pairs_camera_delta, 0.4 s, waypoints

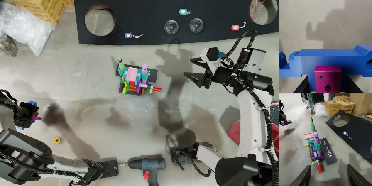R 191 -96 593, -82 -33 47, 49 -83 28, 61. L -518 116 764, -17 25 95, 27 -92 29, 52. Camera 829, 0 -31 -95

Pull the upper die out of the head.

R: position x=-83 y=+44 z=+10 rotation rx=+16.2 ry=+5.8 rz=-17.2 grip=+1 | L: position x=+65 y=-12 z=-15 rotation rx=-0.1 ry=-1.3 rz=-8.7 grip=-41
